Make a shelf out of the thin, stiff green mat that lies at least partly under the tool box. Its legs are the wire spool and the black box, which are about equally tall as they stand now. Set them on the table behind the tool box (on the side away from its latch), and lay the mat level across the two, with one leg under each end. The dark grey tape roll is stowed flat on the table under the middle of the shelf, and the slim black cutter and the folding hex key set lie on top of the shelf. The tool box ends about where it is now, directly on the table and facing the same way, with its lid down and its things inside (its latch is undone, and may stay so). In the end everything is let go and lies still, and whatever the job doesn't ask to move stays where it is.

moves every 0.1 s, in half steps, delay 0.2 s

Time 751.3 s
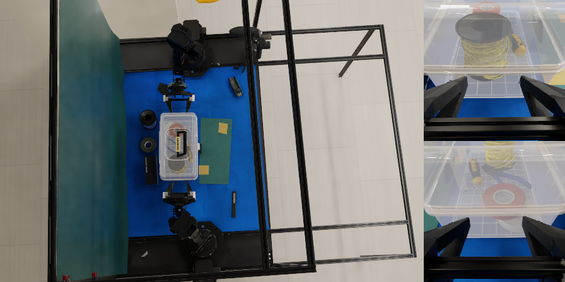C577 R462999421500530405400500499062 L461999342500528596600500500061

R532524534524504495500 L538524468466502496500
R568532530533504490500 L572528474464504492500
R601534516537500488500 L599532486465508490500
R601536512537502488500 L605532492467508490500
R596534506539506488500 L596530498467506490500
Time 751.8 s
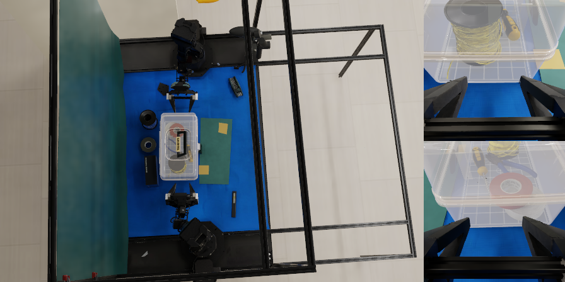C577 R467999424499540408400501501062 L466999339502544590600499499061

R592530496539508488500 L588528501467506490500
R589526489537508488500 L576528503469504490500
R583522489533506488500 L568522508472504492500
R551532489523506491500 L539528512482502495500
R521542487512504493500 L517538513490500497500
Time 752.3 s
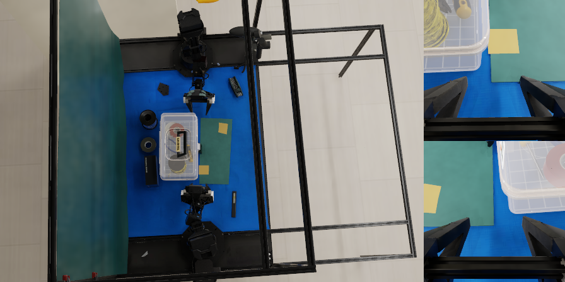C577 R488999423500562421400506504062 L485999339509563577600493494061

R502544492508502498500 L500538508
R498536496 L502530504
R500530500 L504526502
R500530502 L504524500
R498524502 L504518498
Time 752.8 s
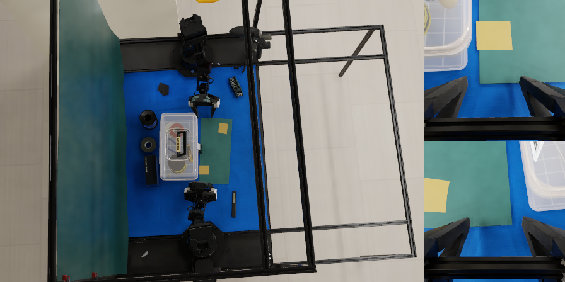C577 R492999421501566425401509506062 L488999341510567574599492494061

R500518502 L504512498
R498514504 L504512496
R498514504 L506512494
R498514504 L506512494
R498514504 L504512494
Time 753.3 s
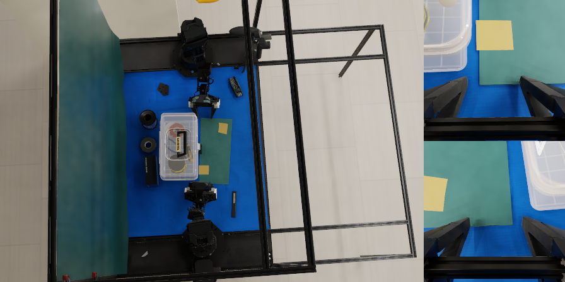C577 R493999421502566425400508505062 L488999342510566575599492494061

R498508502 L504510494
R498506502 L504510494
R498506502 L504510492
R500506504 L504510494
R500504504 L504510494
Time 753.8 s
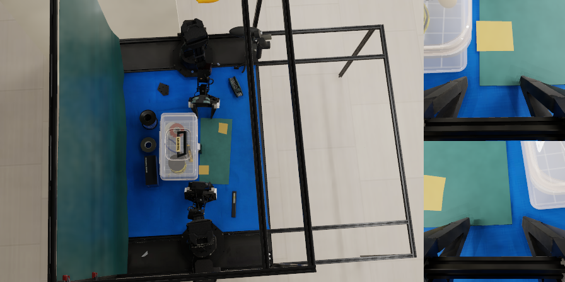C577 R492999421501567425400508506062 L488999342510566575599492494061

R500506504 L504510494
R500504504 L502508492
R500504504 L502508492
R500504504 L502508492
R500506504 L502508492
R500504504 L502508492
R508504498 L510506497
R516504493 L518504501
R522504493 L524506501
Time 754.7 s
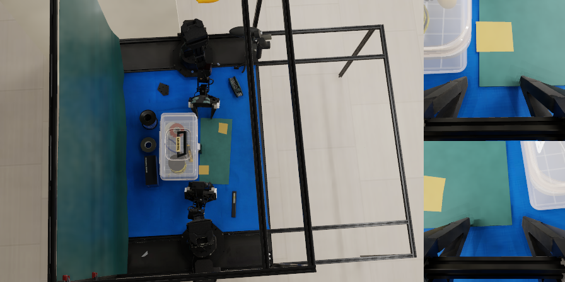C577 R492999421501566425401508506062 L488999342510565575599492494061

R528504496 L526504502
R530504498502494500500 L526504500
R532502498502492500500 L526504500
R532504502502494500500 L528504498
R536504504502494500500 L530504498
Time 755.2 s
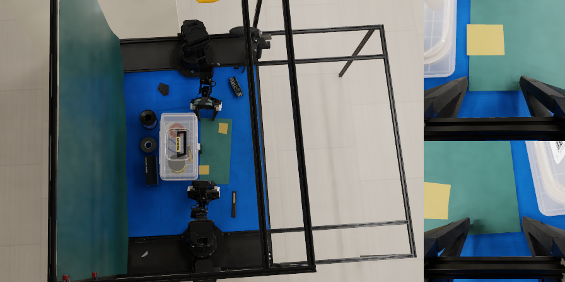C577 R495999418500566425401509508062 L492999343509566574600492495061

R538504508502492500500 L532504496
R540504508502492500500 L530504496
R538504508502494500500 L530504496
R538502508502494500500 L530504496
R540504508502494502500 L530504496
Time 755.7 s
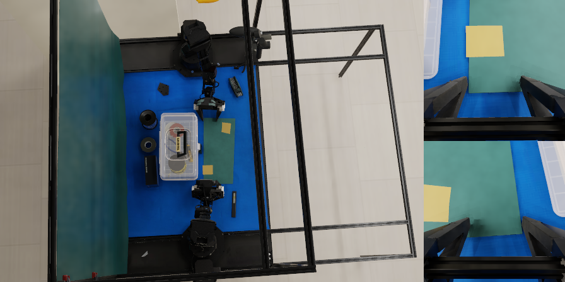C577 R499999417500566425401509507062 L497999344509566574600492495061

R538504508502494502500 L530504496
R539504510502492500500 L528504496
R539502510502492500500 L530504496
R539502510502494500500 L530504496
R539504510502494500500 L530504496
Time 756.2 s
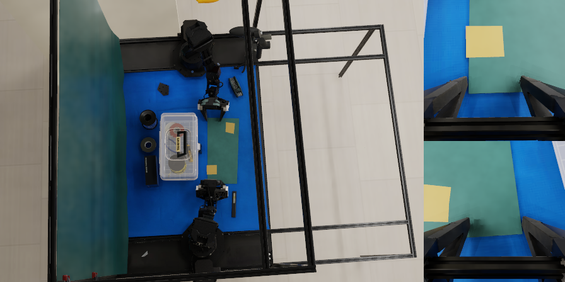C577 R504999418500566425401508507062 L502999344509566574600492495061

R538504508502494500500 L530504496
R538502508502494500500 L530504496
R537502510502494500500 L530504498
R539502510502494500500 L530504496498500500500
R539502510502494500500 L530502498
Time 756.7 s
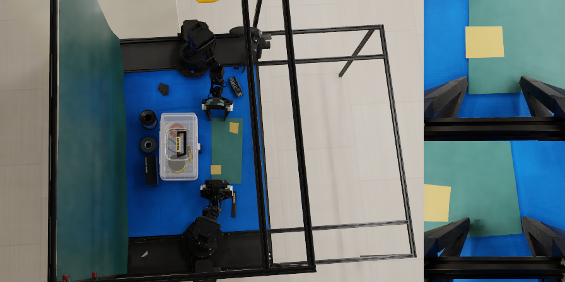C577 R509999418500566425401508507062 L507999344509566574600492495061

R540502508500492500500 L532504496
R539502510502492500500 L530502496
R541502511502494500500 L530502498
R541502511502494500500 L530502496
R540502508500494500500 L530502498
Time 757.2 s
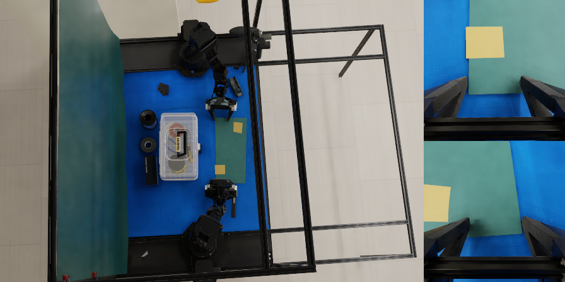C577 R513999418500566425401508507062 L512999345508566574600493496061

R540500508500492498500 L530502496
R539502510502492498500 L530502498
R539502510502494500500 L530502496
R539500510502494500500 L530502498
R539500512502492500500 L530502496
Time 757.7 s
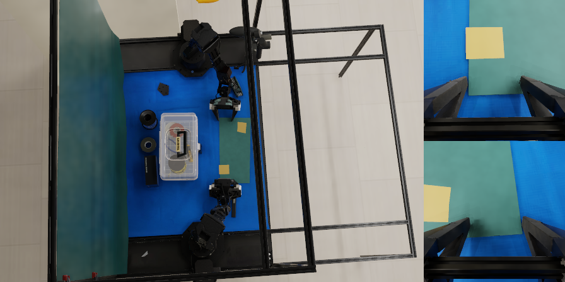C577 R519999418500566425401508507062 L517999345508566574600493496061

R537500510502492498500 L528502496500500498500
R535502510500494500500 L528502496
R537502510500494500500 L528502496
R537502512502494500500 L526502496
R537500512502492500500 L528502496
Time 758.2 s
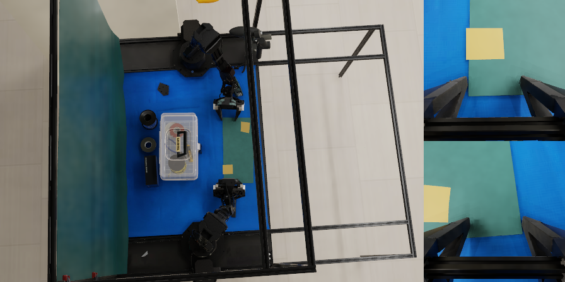C577 R522999418500566425401508507062 L521999345507566575600493497061

R537502512502492498500 L528502496
R537500512502492498500 L530502496
R537502512502494498500 L528502496
R537502512500494500500 L528502496
R539502512500494500500 L530502496
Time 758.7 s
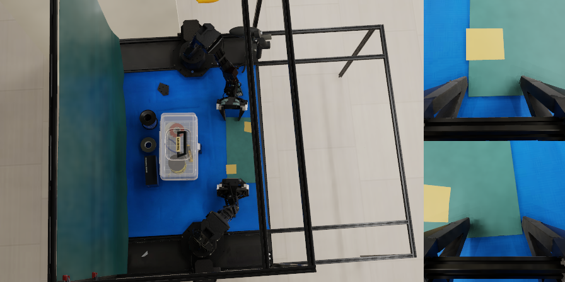C577 R527999418501566425401508506062 L526999346507566575600493497061

R539500512502492500500 L530502494
R537500512502492498500 L530500496
R535500512502494498500 L530502496
R537500512502494498500 L528502496
R539500514502492500500 L528500496
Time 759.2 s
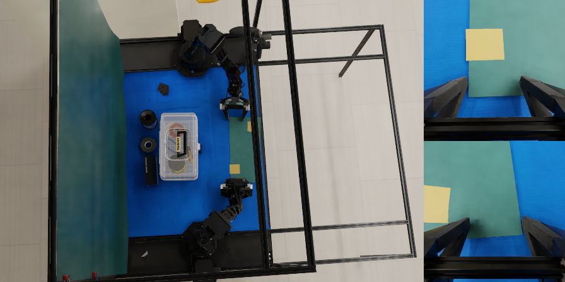C577 R531999418500566425400507506062 L530999346507566575600493497061

R539500514500492500500 L528502496
R539500514500494498500 L530502494
R539500512502494498500 L530500494
R537500512502494498500 L530502494498500498500
R537500512502492498500 L530502494
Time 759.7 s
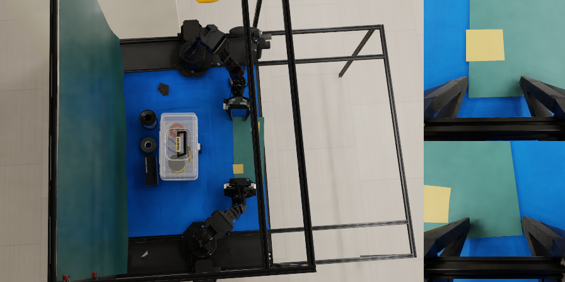C577 R535999418501566425400507506062 L534999346507565575600493497061

R537500514502492498500 L530500494
R539500514500492500500 L530502494
R539500514500494500500 L530500494
R539500514502494498500 L530500494
R537500514502494498500 L530502494
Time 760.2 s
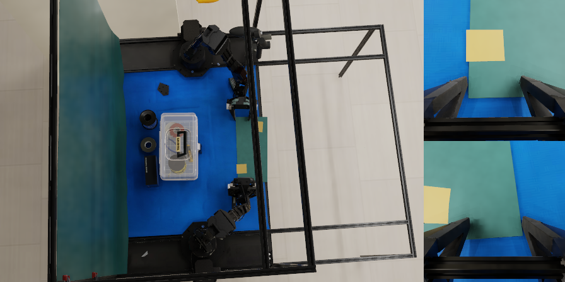C577 R539999418501566425400507505062 L539999347506565575600493498061

R537500514502494498500 L530500494
R539500514502492498500 L530500494
R537500516502492498500 L530500494
R539500516502494498500 L530500494
R531500516500494498500 L524500493
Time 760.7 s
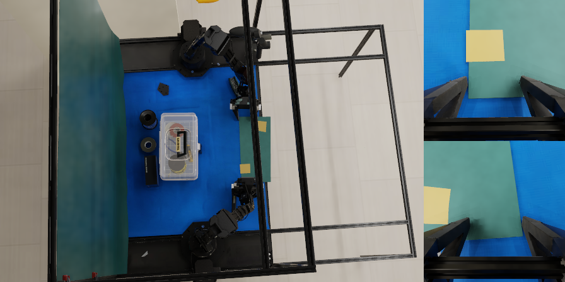C577 R543999418501566425400507505062 L543999347506565575600494498061

R525500516500494498500 L516502493
R509476515502494498500 L500474492
R499452514502494498500 L485446491
R499454512 L486452493
R502464504 L490468499
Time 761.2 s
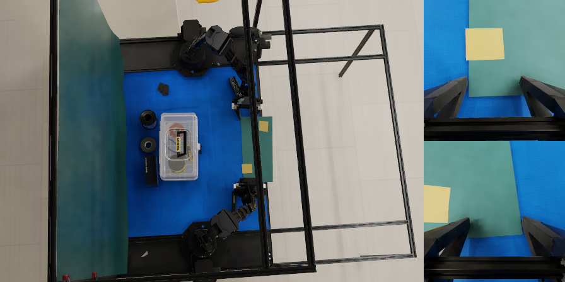C577 R545999419501567426400507505062 L545999346507567574600494497061

R502478502 L490486501
R504480502 L492488504
R504480502 L492488506
R502482502 L492488504
R504486500 L492490504
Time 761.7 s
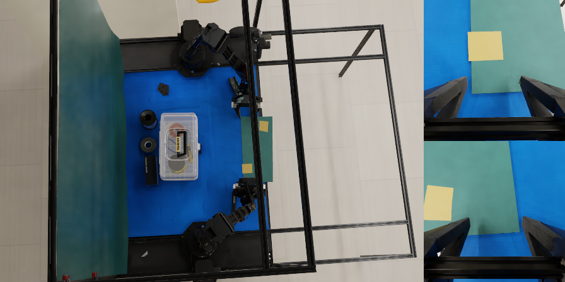C577 R545999420502568427400508504062 L545999345508567574600493496061

R504490500 L496494504
R504494500 L498496502
R504498502
hold
hold
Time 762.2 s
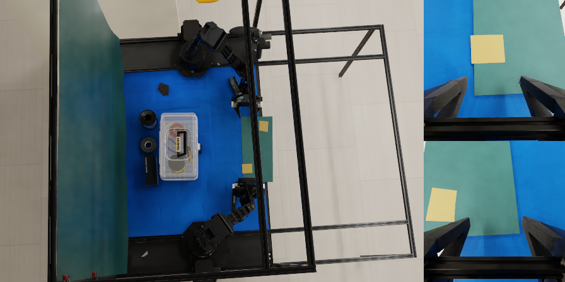C577 R545999420503567426400508503062 L544999345508566574600492496061

hold
hold
R460486504496500502500 L452488493504498502500
R419472507490500503500 L403478486508498504500
R379472509486502505500 L359478481512496507500
R355482507484504507500 L343484477514496507500
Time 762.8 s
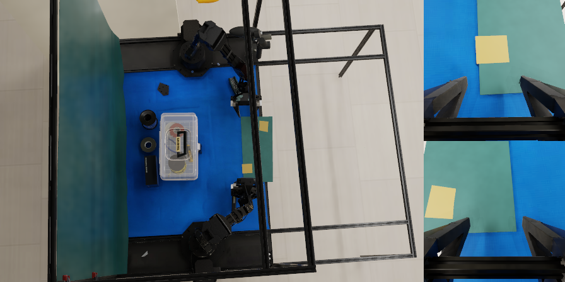C577 R543999421504566425400507501062 L540999345507565575600493496061

R345490511483502509500 L339492474511498509500
R345492513483500509500 L341496472511500509500
R347494515483500509500 L363500474510500509500
R347496515483500511500 L385504477506502508500
R361502512485500509500 L411508483504504508500
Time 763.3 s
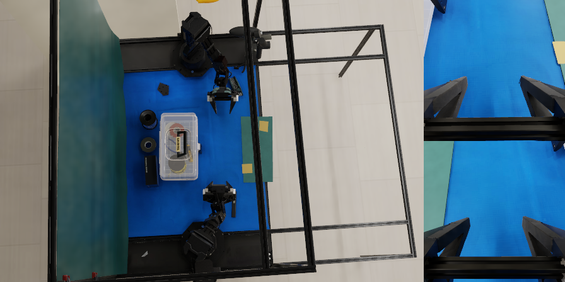C577 R512999424502555417400504501062 L505999340502557582600497499061

R373506510488500507500 L423510485504504508500
R391510507488500505500 L428510490506504506500
R401512508488500505500 L428510492508504504500
R409516507490500503500 L420514495510504503500
R411516507492498502500 L412514497512504499500
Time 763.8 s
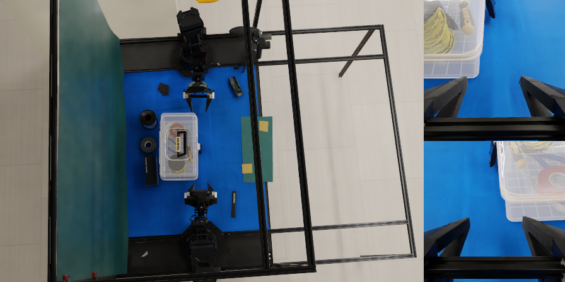C577 R484999425499543410400501502062 L484999338500550586600500500061

R414516505492500500500 L404512500514502497500
R417518507492500498500 L400508504518502495500
R450514503494500498500 L436506506512502497500
R478510501 L472504504506502498500
R498510500 L500504506
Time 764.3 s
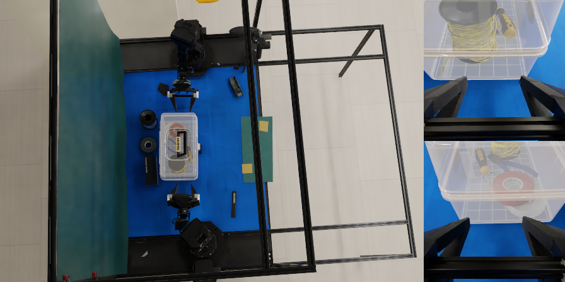C577 R466999426499535406400499501062 L466999338501542591600500499061

R496510500 L500502504
R494510500 L498502504
R494510500 L496502504
R494506500 L496502504
R494504500
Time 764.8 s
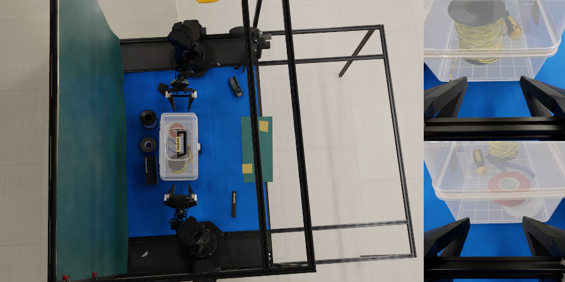C577 R464999426500534406400500500062 L463999338502539592600500498061

R496502502
hold
hold
hold
R497500490498500500500 L498500506506500498500
